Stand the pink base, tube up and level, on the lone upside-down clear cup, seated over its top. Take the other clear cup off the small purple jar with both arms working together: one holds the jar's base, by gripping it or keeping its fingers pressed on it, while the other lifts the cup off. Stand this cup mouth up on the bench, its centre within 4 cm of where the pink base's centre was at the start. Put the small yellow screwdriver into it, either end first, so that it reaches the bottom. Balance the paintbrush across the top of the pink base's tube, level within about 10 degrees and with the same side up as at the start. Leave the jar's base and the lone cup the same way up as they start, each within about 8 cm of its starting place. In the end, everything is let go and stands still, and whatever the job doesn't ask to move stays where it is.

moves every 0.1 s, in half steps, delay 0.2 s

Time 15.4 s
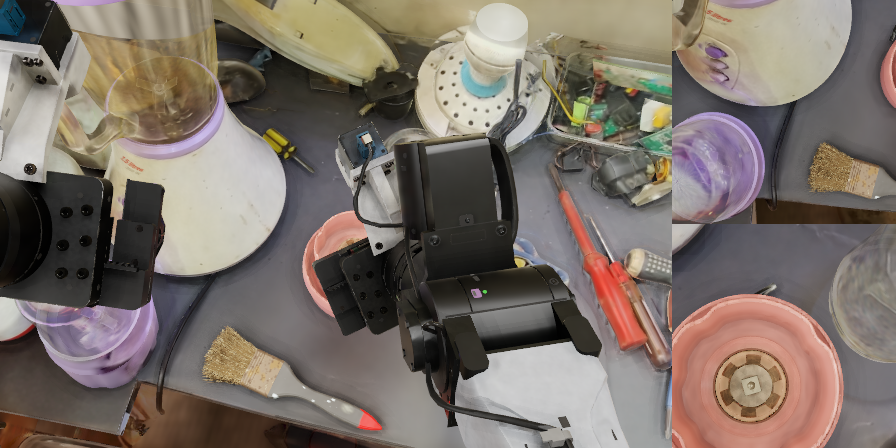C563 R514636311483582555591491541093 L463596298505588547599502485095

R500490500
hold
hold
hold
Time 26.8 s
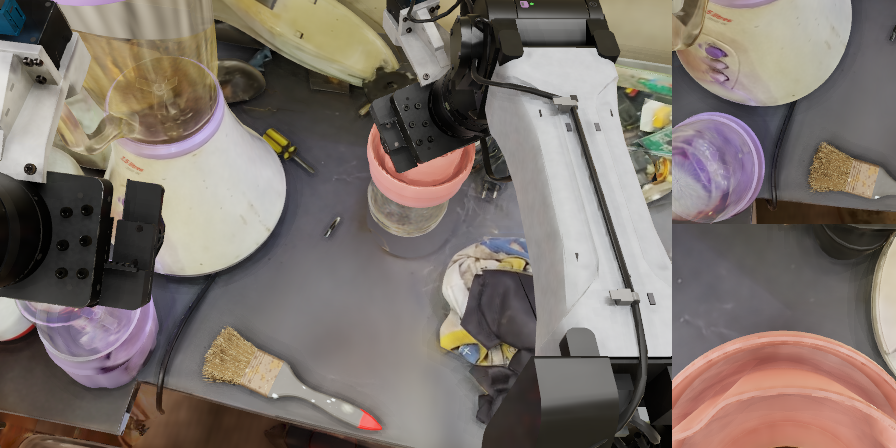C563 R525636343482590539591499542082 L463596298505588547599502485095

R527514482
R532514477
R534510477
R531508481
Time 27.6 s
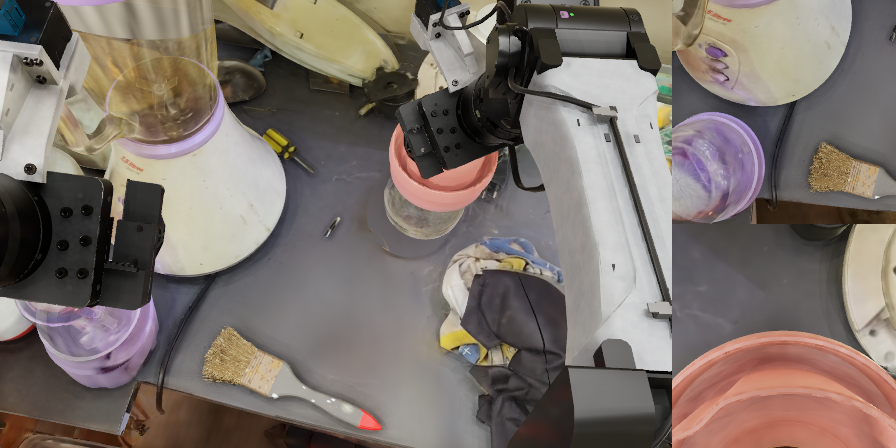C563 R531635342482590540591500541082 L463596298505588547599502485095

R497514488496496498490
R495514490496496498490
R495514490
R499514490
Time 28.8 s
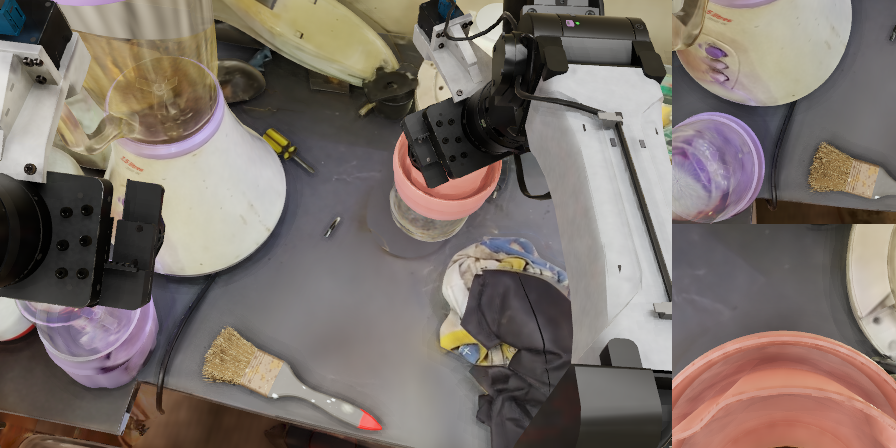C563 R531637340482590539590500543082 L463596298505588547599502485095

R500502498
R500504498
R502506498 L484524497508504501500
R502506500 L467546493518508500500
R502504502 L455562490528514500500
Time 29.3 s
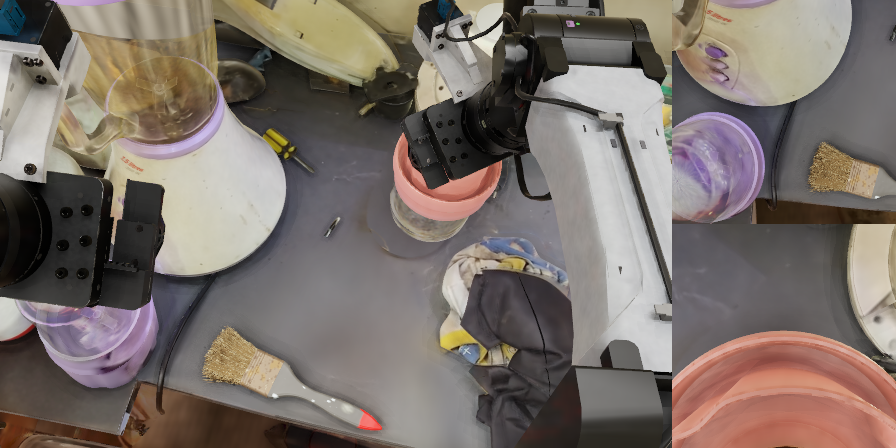C563 R531637340482590539590500543082 L462596298505588547599502485095

L454552500540518501500
L465534517544524502500
R502502502500500500514 L468534525547526504500
R500502502500500500513 L466536527547528504500
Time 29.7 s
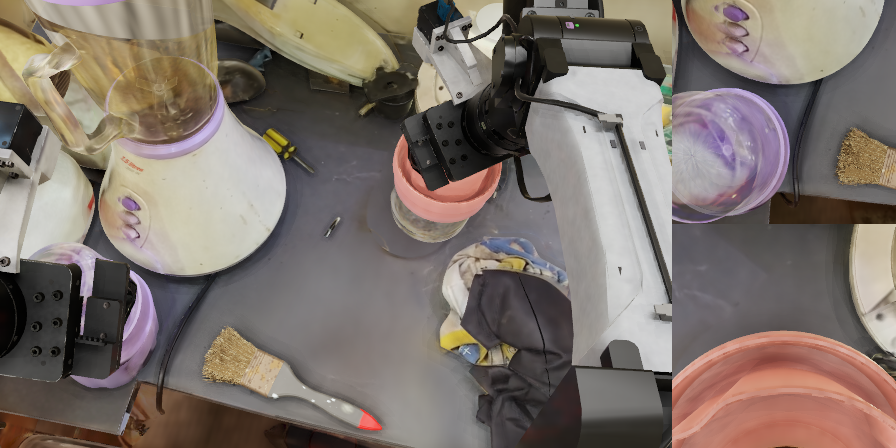C563 R531637340482591538590500543082 L454610292506585552599502485095

R500502502500500500510 L470534523545528504500
R500498500 L472534520545528504500
R500492498 L476536522547530506500
R500488498 L477532518545528506500
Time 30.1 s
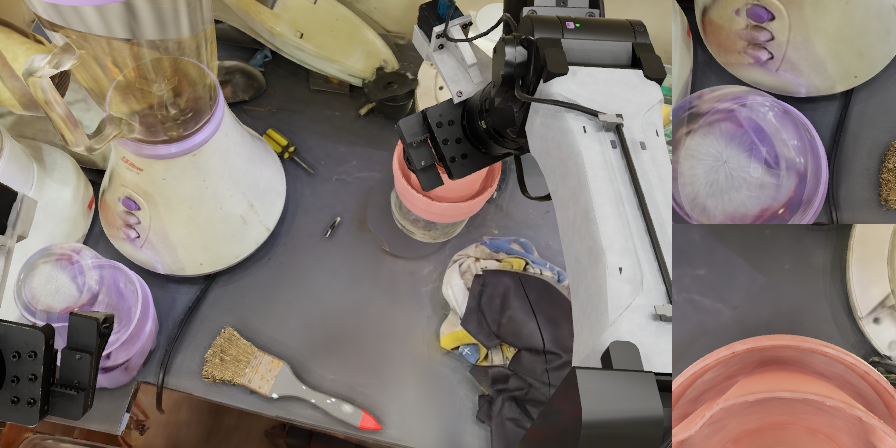C563 R531637340482590539590500543093 L448620292510577563598504479095

R500480498 L483524517541526507500
R500472500 L488512519539524507500
R500460498 L496498518531520505500
R500452496 L501490516522516504500
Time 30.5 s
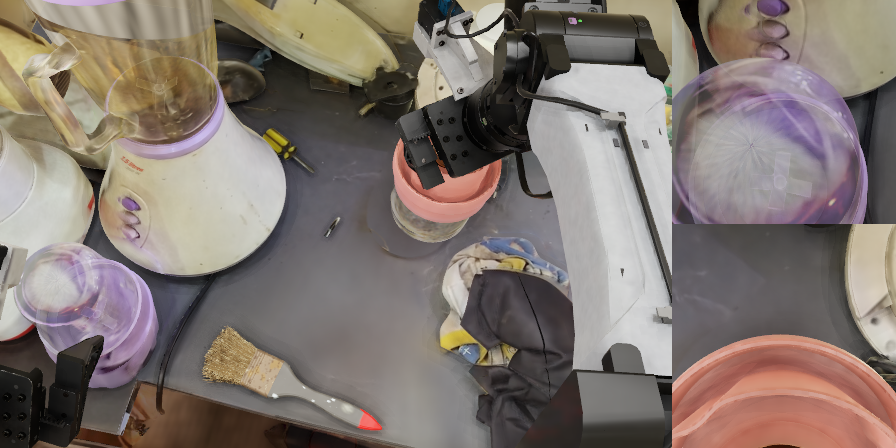C563 R531635340482590539590499543093 L443630292515568572596508473095

R499448490 L505484516516512503500
R497452486492498505500 L505488510512508501500
R471476470497490512500 L505492508508506499500
R444498457502480520500 L504494504506506497500
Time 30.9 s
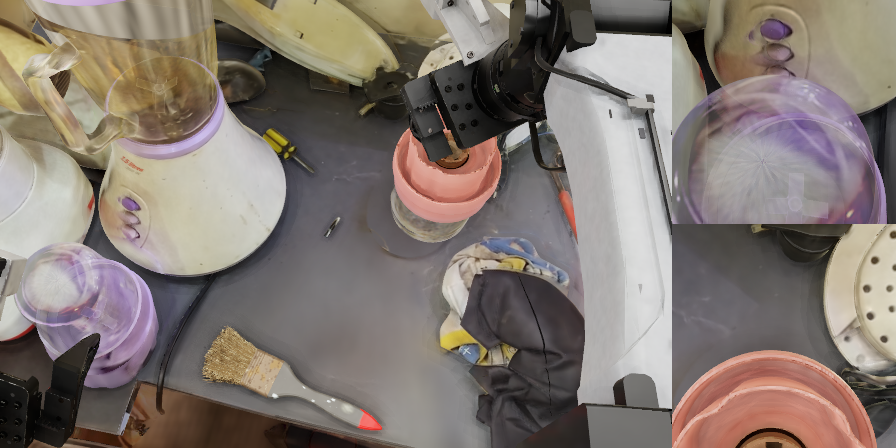C563 R532623341482588544590497543093 L442630293517562577594513469095

R444516459500482518500 L504496504504504498500
R435502467512478521500
R420492479524476522500
R422500477522476522500
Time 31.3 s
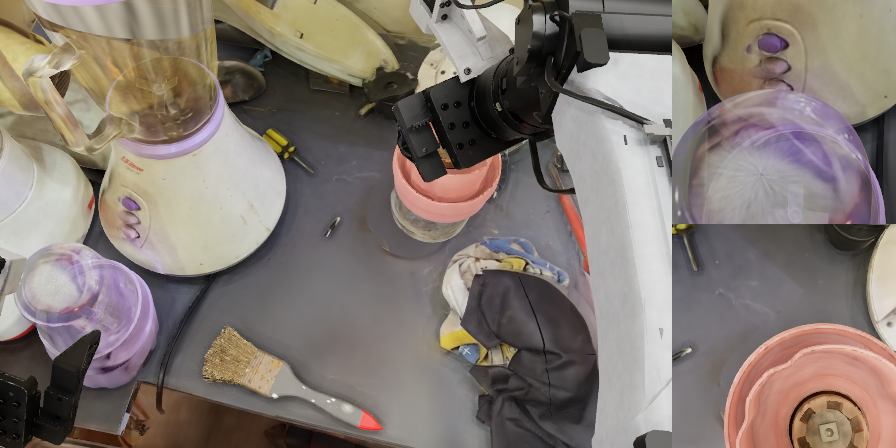C563 R527622335475587543588502548093 L443629294519560578594513467095

R416502477524474524500
R414502483526474526500
R422508481524476524500
R418512481524476526500
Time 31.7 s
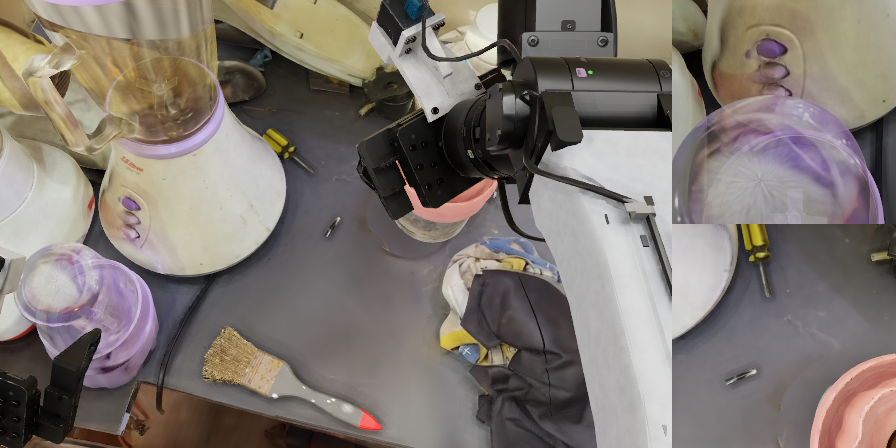C563 R517622328462580547582505557093 L443629294519559578593513467095

R416512479527474530500
R422512481522476528500
R420514481523476530500
R418514481525476532500
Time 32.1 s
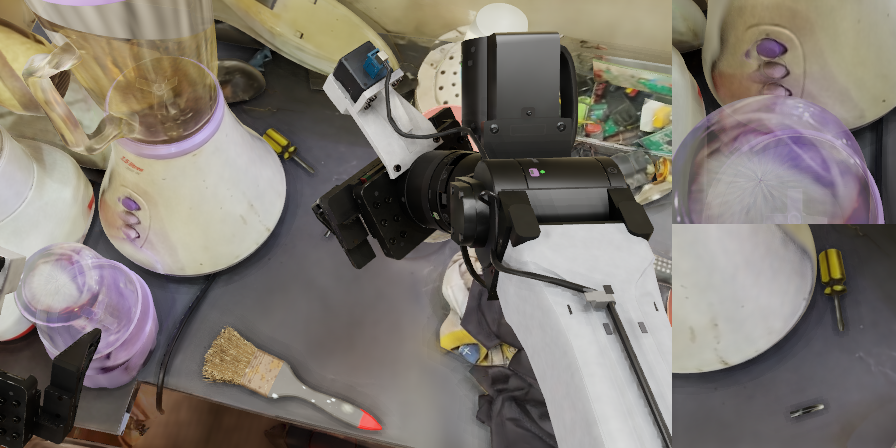C563 R506627322449570549574508567093 L443629294520559578593513467095

R424518478523478530500
R422518477523478530500
R420516479525476532500
R426514478523478530500
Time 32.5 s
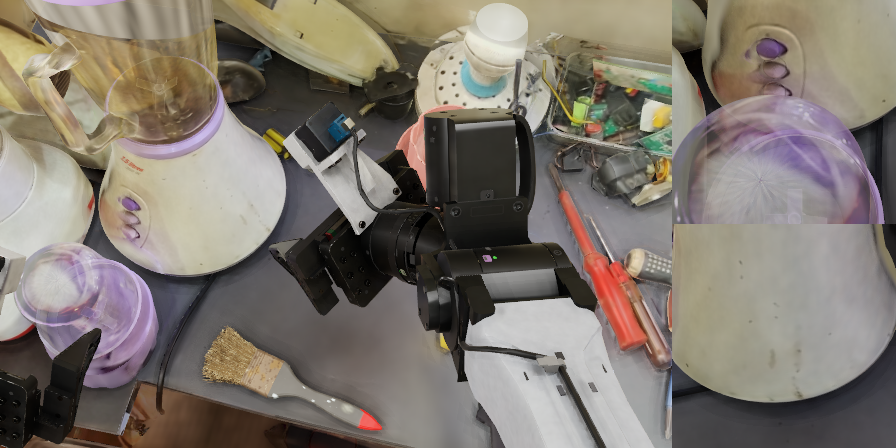C563 R496632316436559549566510575093 L443629294520559578593513467095

R426516474523476530500
R426518474525476532500
R430522476523478530500
R427532472519476531500
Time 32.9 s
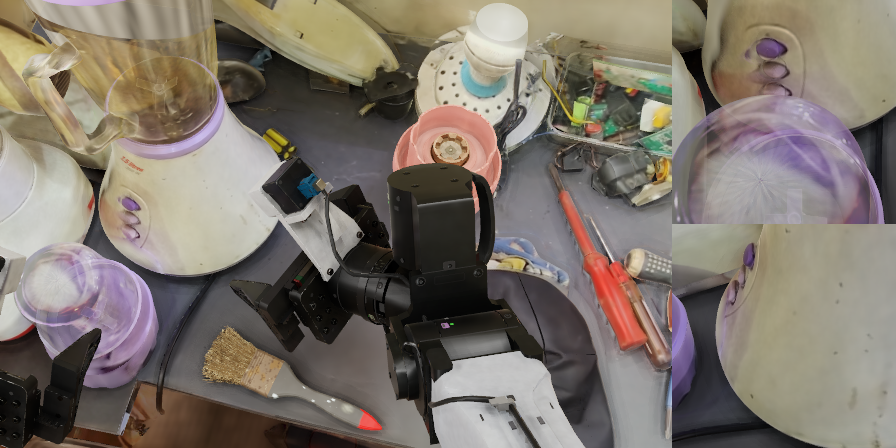C563 R486637311424546547556509582093 L443629294520559578593513467095

R427536472519476531500
R436532473516480527500
R442526475516482525500
R450516480516484525500
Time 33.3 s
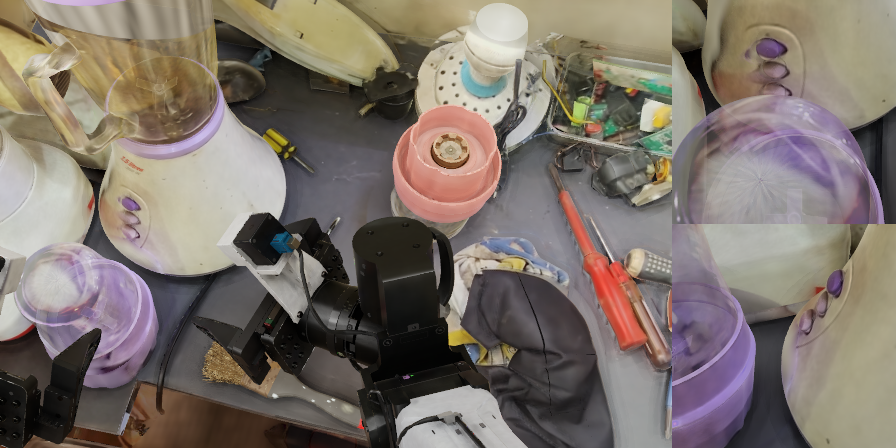C563 R476643305415532541546508589093 L443629294520559578593513467095

R456516482516484523500
R462518479512486519500
R470518480507488515500
R474514482505490512500
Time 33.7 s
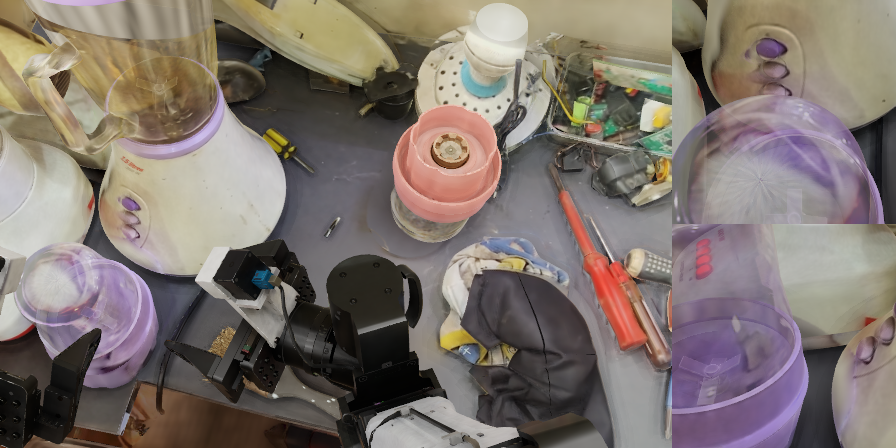C563 R469646302409520537538504592093 L443629294520559578593513467095

R479518484503492510500
R480524482499492508500
R482530481497494506500
R482532481497494506500
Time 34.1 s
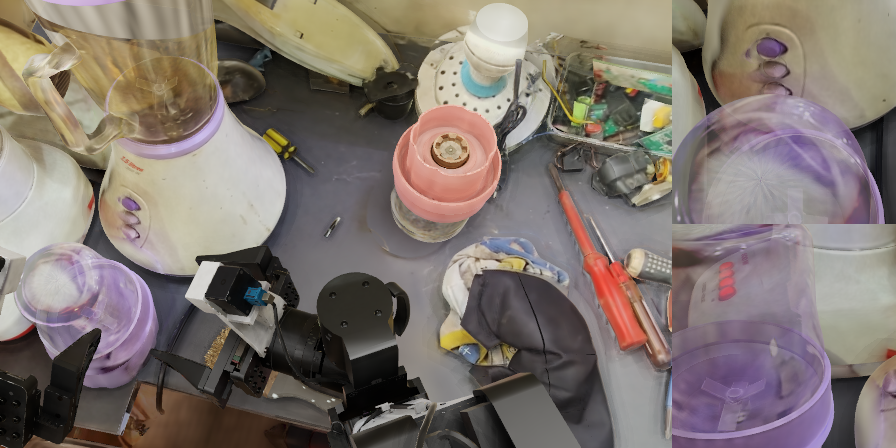C563 R465646301407512534534500594093 L443629294519559578593513467095

R485532483496494504500
R489530487494496503500
R493526489492496501500
R495526490492498501500
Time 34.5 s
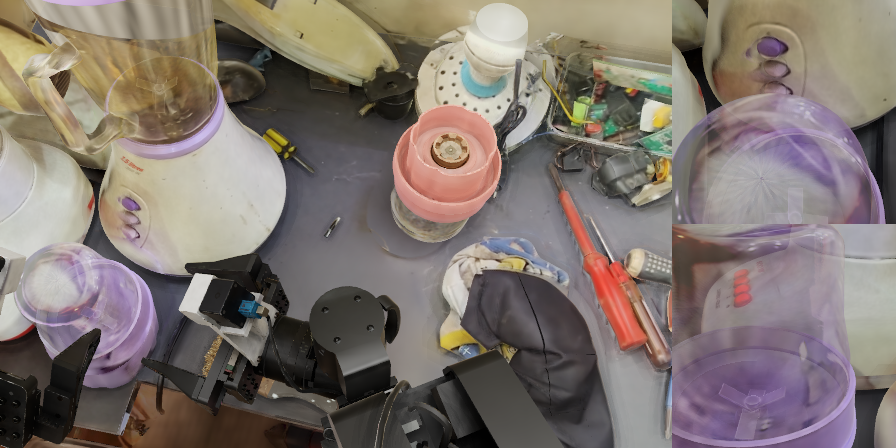C563 R463647300406509532532499595093 L443629294519559578593513467095

R495528490490498501500
R495530490490498499500
R497532490488498499500
R497530492488498499500
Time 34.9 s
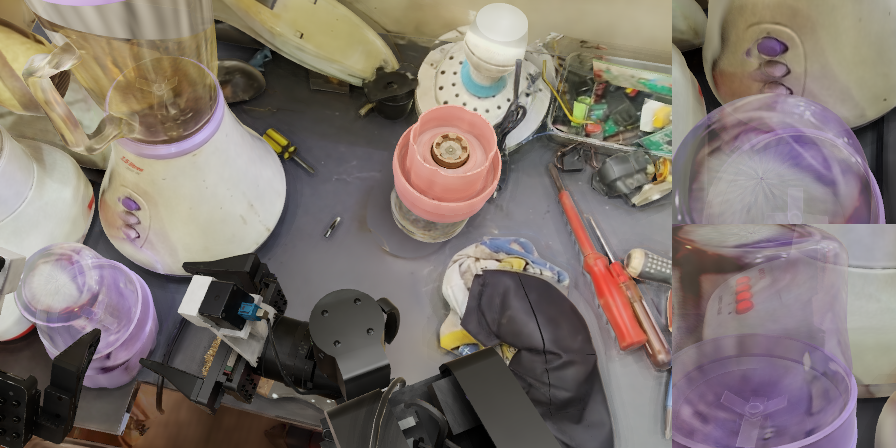C563 R463646299405507532532498595093 L443629294519559578593513467095

R499518494492498499500
R500506496
hold
hold
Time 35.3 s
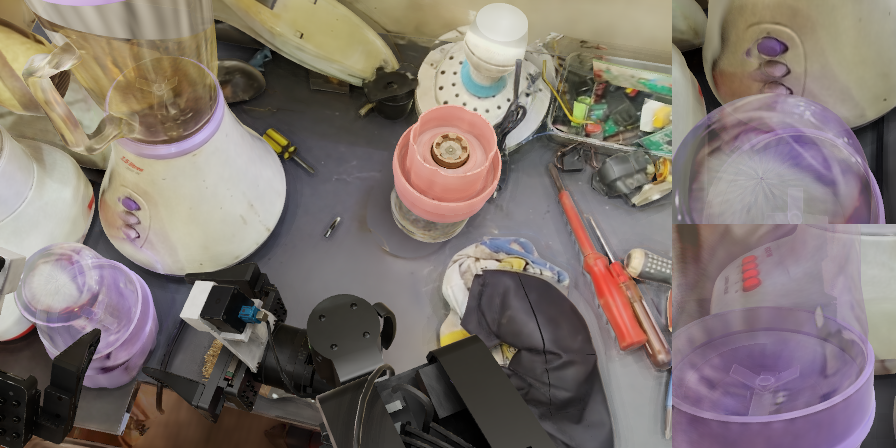C563 R463650298405509531531502595093 L443629294519559578593513467095

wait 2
R482492504502490504500 L504490518494508497500
R466486507505482508500 L507478538487518493500
R449486512505480510500 L502480548485522489500
R443490517505484508500 L498482548489522491500
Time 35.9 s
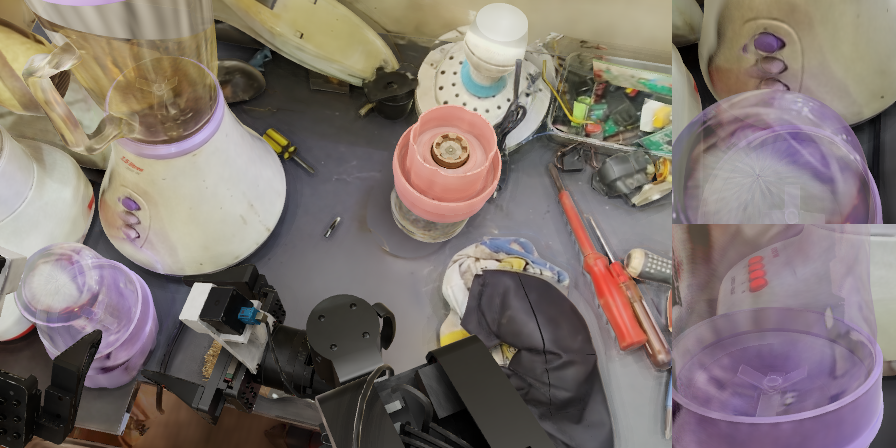C563 R462650298404509528528503596093 L443630295522561576593510466095

R459494512504492506500 L502492526495514492500
R469494511 L511498515499512494500
R475496514 L515498513504510498500
R477496518 L515500517506508499500
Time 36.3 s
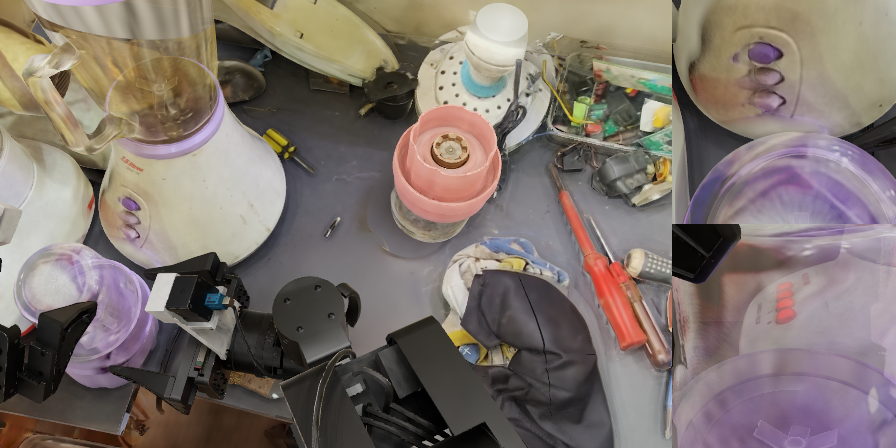C563 R454649299402505520520502598093 L441631301530567568591501459095

R482496520 L514506519508508499500
R489500517 L509504517508506499500
R491500517 L505506516506504499500
R493500517 L506504518508502499500
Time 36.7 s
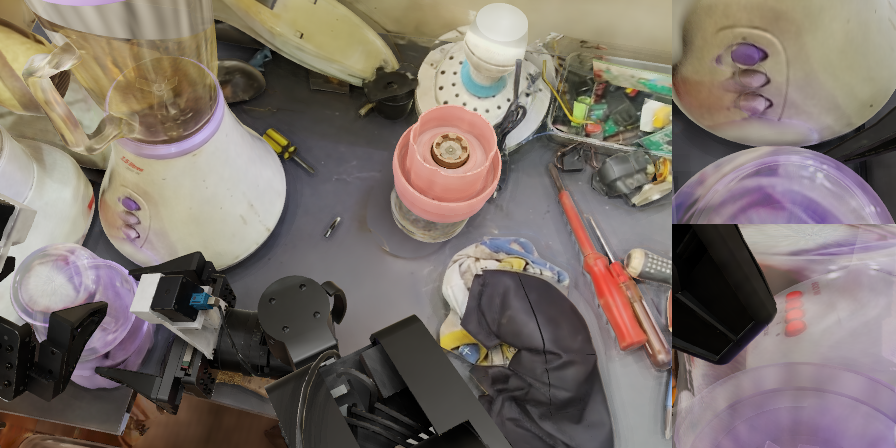C563 R451649298402504518518501598093 L443633302532567567590501456095

R493500517 L506504518508502499500
R493502515 L505504516506502497500
R493502515 L503500516506502499500
R495502514 L503500516
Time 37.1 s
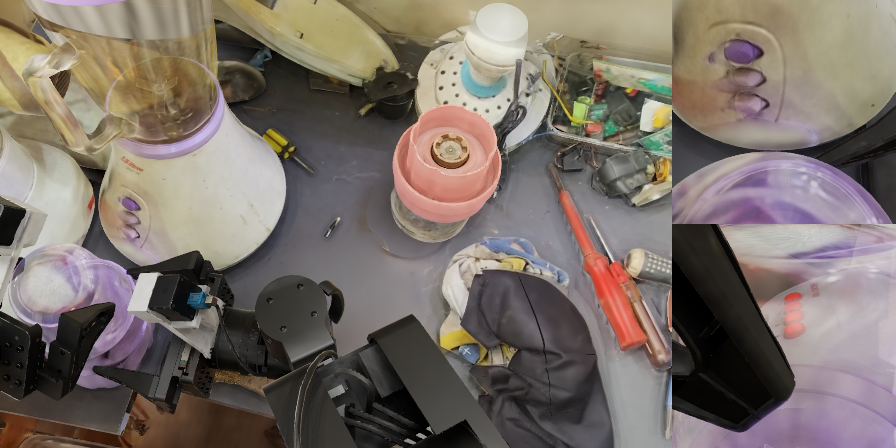C563 R450649299402504518518501598093 L444635303533566567589501455095

R495502514 L505502514
R497500512500504500495 L503502514
R499500510500504500495 L503500512
R501500506500502500490 L501498510
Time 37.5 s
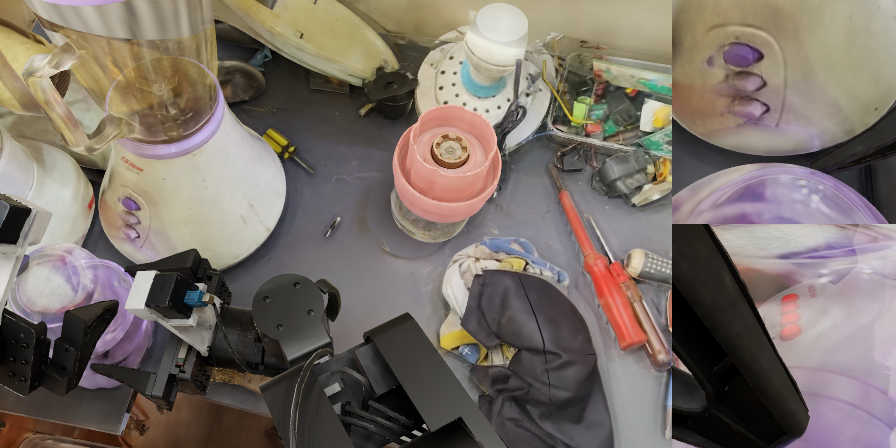C563 R450649299402504519519501598093 L444636304533566567589501455095

R500500504498500500490 L503496510
R500500504498500500490 L503496508504500500495
R502502502498500500495 L503496508504500498495
R502502502500500500495 L501496506504500498490
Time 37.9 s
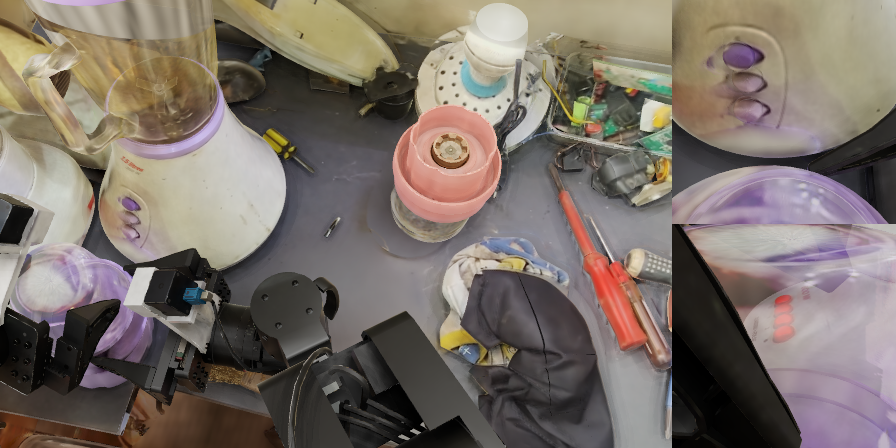C563 R449649300402504520520501598088 L444637304533566568589501455094

R502502500500500500495 L501496506502500500490
R502500500500500500505 L502496504502502498490
L502498502500502498490
L502498500500502498490
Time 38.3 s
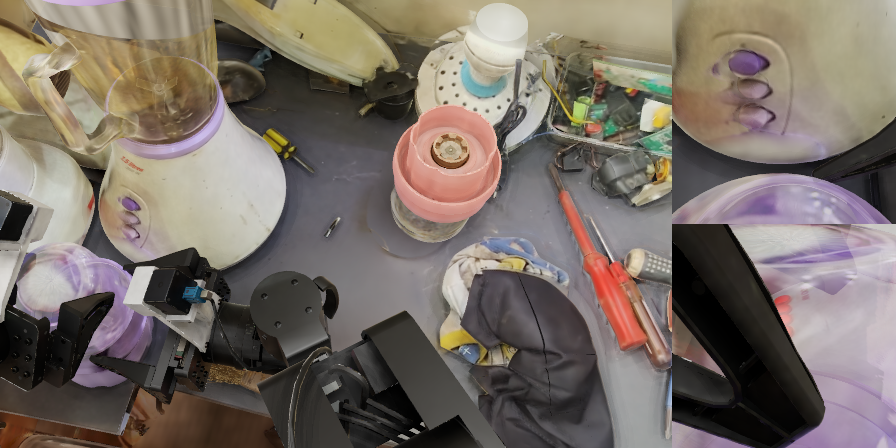C563 R449649300402504520520501598088 L444637305533565569590502455081

L502498500500502498495
L502498500500502498495
L502498500500502498495
L502498500500500498505
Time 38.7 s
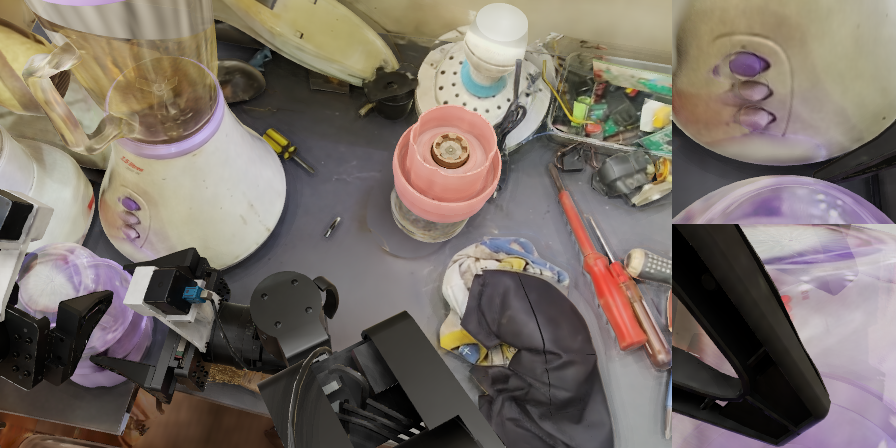C563 R449649300402504520520501598088 L444637305533565569589502455080

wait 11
L502484498
L502468498
L502448498
L502430498
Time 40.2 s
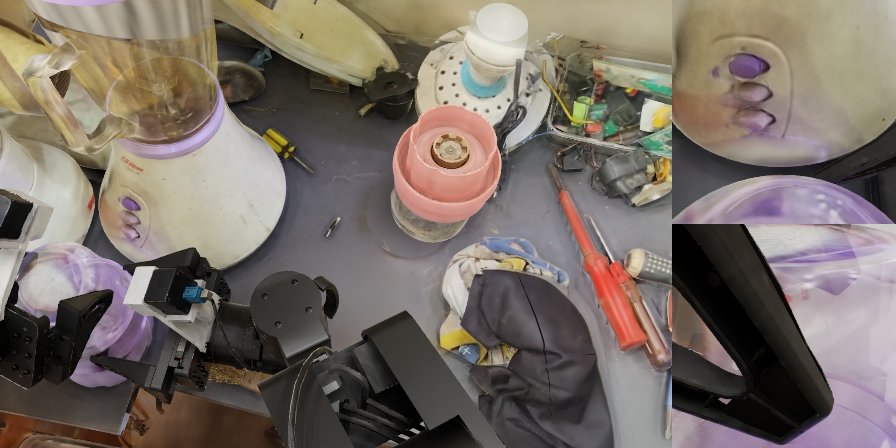C563 R449649300402504520520501598088 L444637305533565569589502455080

L498414496502498496500
L491402493501494492500
L487406493501492490500
L479408486496486480500
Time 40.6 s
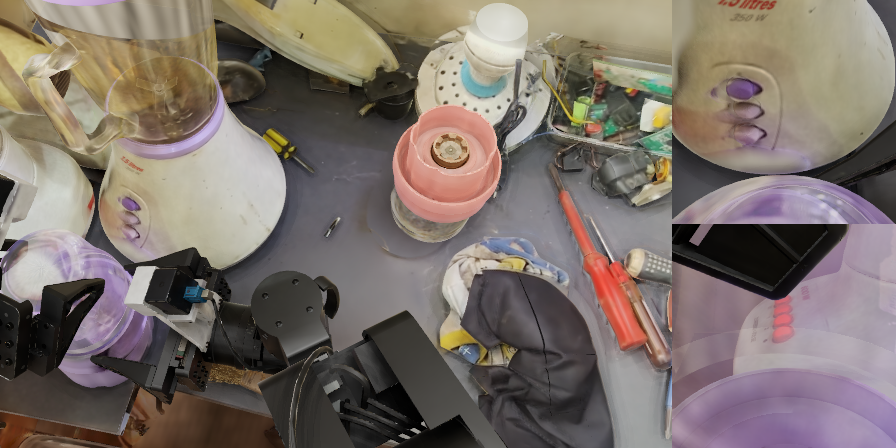C563 R450649300402504519519501598088 L445628305536565567589497455080

L474414478491484471500
L478436482492488473500
R502502502500502500514 L492450481489490467500
R504502502500502500507 L506458477487490461500
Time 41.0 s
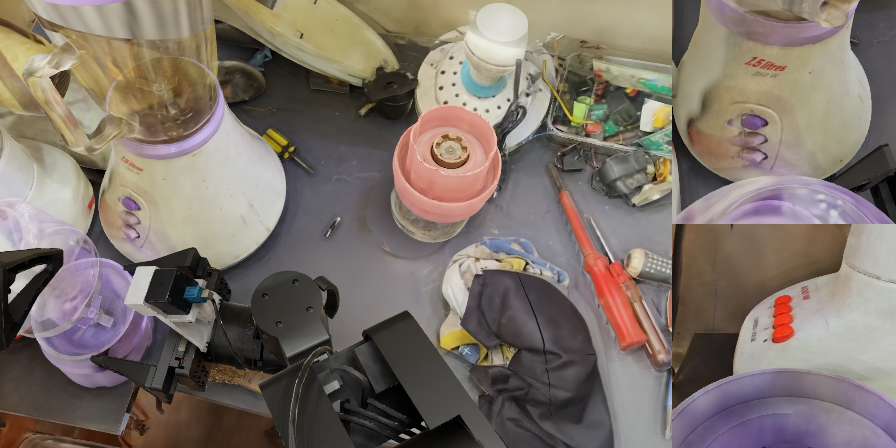C563 R450649300402504519519501598088 L441612304538562569591489460080

R514498501500502500505 L516454479486488455500
R524494498 L525454482486488453500
R536486495 L541462486486490451500
R546474494 L547470492484490449500
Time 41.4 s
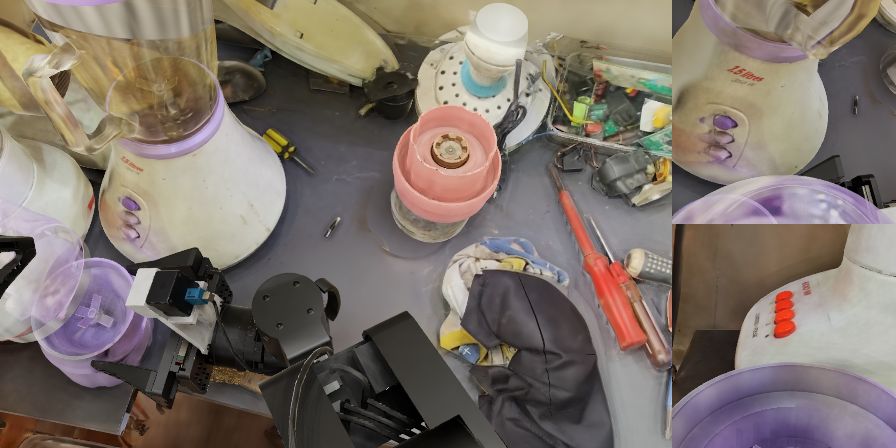C563 R450650300402505520520502598093 L442606301546559566589469466080

R561456487508500503495 L546476498486490453500
R571442482512502505495 L544480502486492459500
R570440478515502507500 L542484502489494463500
R571440480517502507491 L542488502491494465500
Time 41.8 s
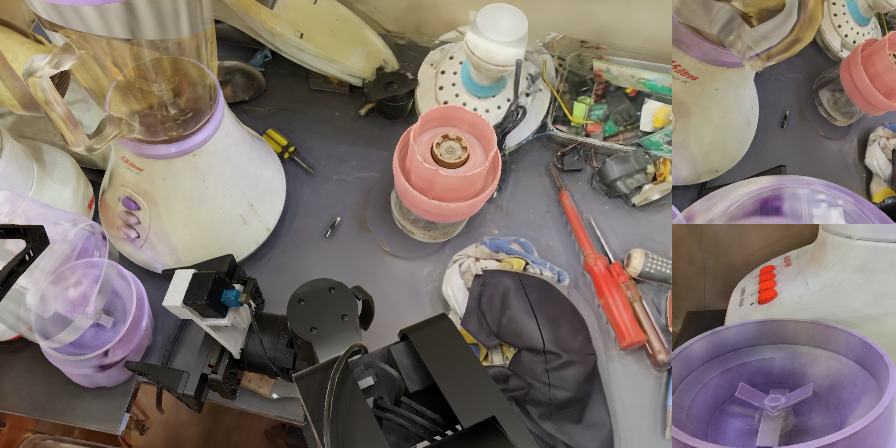C563 R459651300403507524525506597091 L448602299556553564580446475080

R573442482516502505495 L540490503491492465500
R575444482514504505495 L539488505493492468500
R575440486512504501490 L537484511495492470500
R573442490510502499495 L533484513495494470500
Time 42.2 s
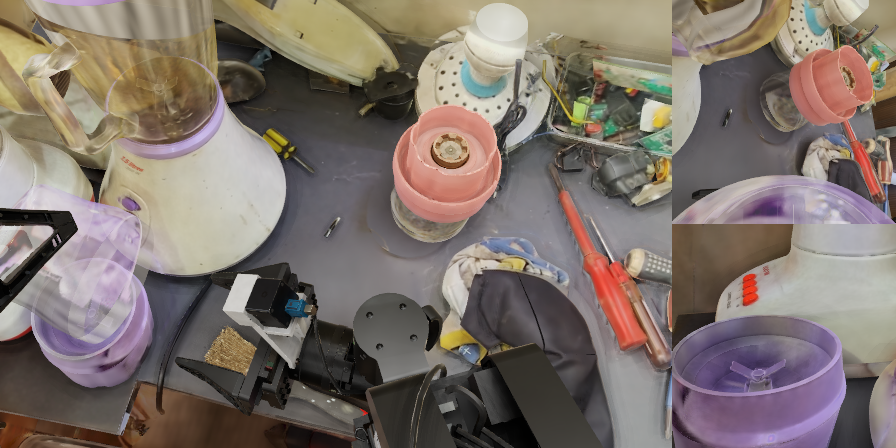C563 R472645298405505531531504595082 L454602300563546562569429483080

R570446492506502496490 L531486515496494472500
R564444497504498496490 L528486518495494470500
R556446499498496496490 L528486520495492470500
R549448504496494496490 L526484520498494472500
